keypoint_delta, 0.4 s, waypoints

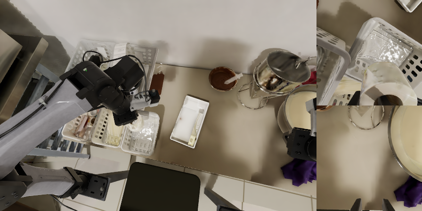R 323 467 70, 9 91 40, 98 0 -20, 26. L -141 513 160, 9 100 -1, 31 -3 -95, 22. Camera 671, -9 93 35, 100 10 0

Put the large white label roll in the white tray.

R500500500495500501504500499 L646500500497501516496499502
